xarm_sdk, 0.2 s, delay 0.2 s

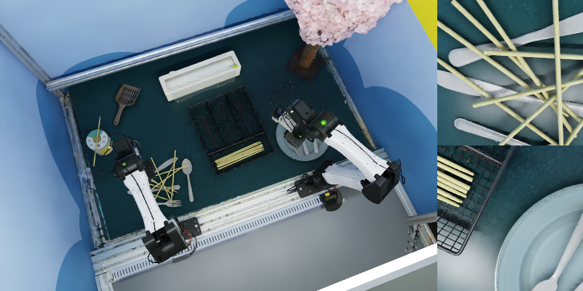R 186 -217 164, 26 14 -95, 52 -85 2, 21. L 217 340 157, 11 3 -99, 1 -100 -3, 18. Camera -124 168 1364, 28 -10 -95, -33 -94 0
right.set_servo_cartesian([185.8, -216.7, 164.0, 179.0, -17.5, 31.7])
right.set_gripper_position(195)
left.set_servo_cartesian([217.0, 340.0, 157.2, -178.5, -6.5, 0.5])
left.set_gripper_position(165)

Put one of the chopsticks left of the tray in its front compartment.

right.set_servo_cartesian([164.4, -294.2, 189.3, 180.1, -22.4, -0.1])
right.set_gripper_position(211)
left.set_servo_cartesian([212.2, 339.3, 151.9, -179.6, -4.7, 0.4])
left.set_gripper_position(153)
